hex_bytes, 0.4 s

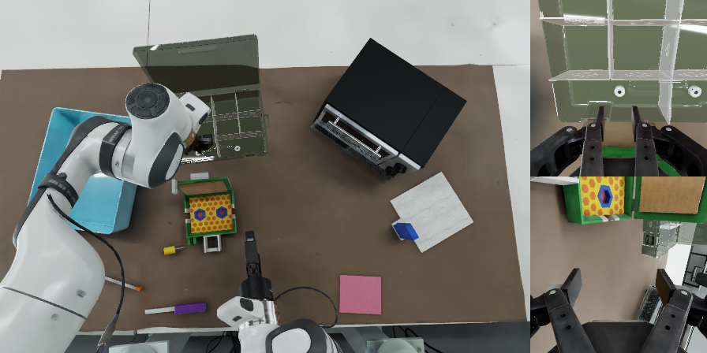R -26 763 -60, -11 62 78, -6 -78 62, 80. L -192 796 189, -1 100 -1, 99 2 12, 33. Camera 877, 1 99 14, 100 -1 0

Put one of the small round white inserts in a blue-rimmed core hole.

80C80B7FB7FC8058001597FD7FD805800800800A13
